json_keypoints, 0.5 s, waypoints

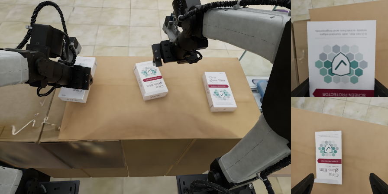R 380 -137 114, 38 19 -90, 22 -97 -11, 93. L 342 162 73, 51 -17 -84, -21 -97 7, 81. Camera -52 -20 558, 55 -6 -84, -5 -100 4
{"right": {"points": [334.3, -160.5, 222.8, 367.6, -82.5, 120.9, 392.8, -191.8, 108.0]}, "left": {"points": [280.6, 183.1, 174.3, 331.5, 113.0, 77.0, 352.7, 211.7, 69.7]}}

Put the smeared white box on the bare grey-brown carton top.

{"right": {"points": [329.3, -125.3, 200.5, 370.2, -47.6, 100.8, 394.2, -158.3, 89.4]}, "left": {"points": [258.5, 295.9, 167.0, 308.2, 240.6, 60.6, 317.2, 339.3, 59.7]}}
